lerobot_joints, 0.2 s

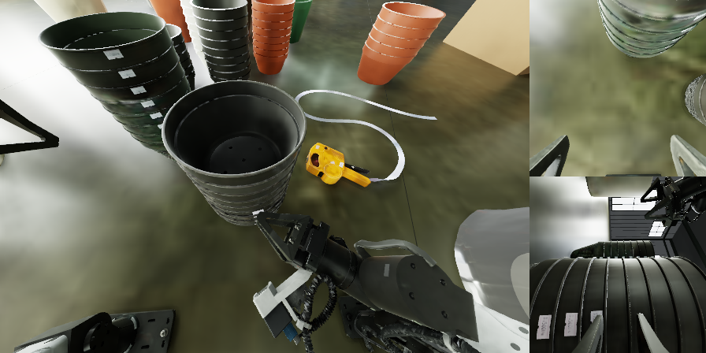R joints 57 59 8 52 -1 -90, 176 -14 197, 53 85 4, -3 -3 100, 31. L joints 12 76 97 -83 6 12, 275 330 300, 48 -1 -88, -3 -100 0, 94. Camera 112 -5 456, 51 -5 -86, -5 -100 3
{"right_j1.pos": 57.2, "right_j2.pos": 58.5, "right_j3.pos": 8.2, "right_j4.pos": 52.3, "right_j5.pos": -0.6, "right_j6.pos": -90.4, "right_grip.pos": 33, "left_j1.pos": 12.1, "left_j2.pos": 76.2, "left_j3.pos": 97.1, "left_j4.pos": -83.1, "left_j5.pos": 6.5, "left_j6.pos": 12.3, "left_grip.pos": 100}

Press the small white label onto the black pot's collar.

{"right_j1.pos": 58.7, "right_j2.pos": 51.7, "right_j3.pos": 5.7, "right_j4.pos": 44.0, "right_j5.pos": -1.5, "right_j6.pos": -90.4, "right_grip.pos": 40, "left_j1.pos": 12.1, "left_j2.pos": 76.2, "left_j3.pos": 97.1, "left_j4.pos": -83.1, "left_j5.pos": 6.5, "left_j6.pos": 12.3, "left_grip.pos": 100}
